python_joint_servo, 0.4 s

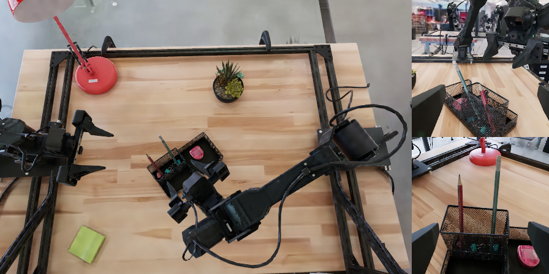R joints 29 122 95 -36 62 61, -95 27 161, 67 61 -42, 67 -74 0, 77. L joints -10 1 1 -1 -3 -2, -33 218 191, -12 -99 -2, -99 12 3, 80. Camera -223 -24 869, 31 -2 -95, -3 -100 1
right.servo_j([0.511, 2.135, 1.652, -0.635, 1.090, 1.072])
right.gripper.move(0.077)
left.servo_j([-0.171, 0.013, 0.014, -0.016, -0.054, -0.030])
left.gripper.move(0.080)

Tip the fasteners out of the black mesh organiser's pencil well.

right.servo_j([0.387, 2.022, 1.458, -0.259, 0.996, 0.788])
right.gripper.move(0.041)
